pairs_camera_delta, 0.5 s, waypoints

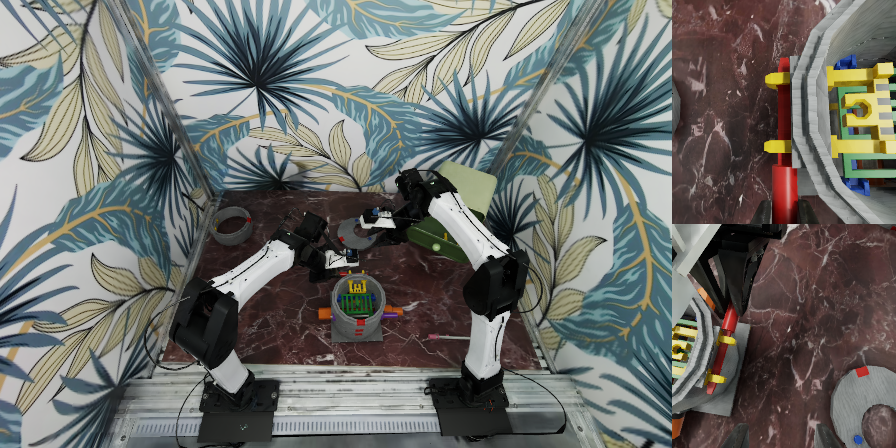R 110 43 821, -66 52 54, -20 -82 54, 35. L 0 146 837, 53 45 72, 1 84 -54, 13. Camera 890, 2 -61 -79

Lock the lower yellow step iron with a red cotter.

R: position x=+0 y=+0 z=+0 rotation rx=-0.1 ry=+0.0 rz=+0.0 grip=+1 | L: position x=-1 y=-1 z=-1 grip=+15
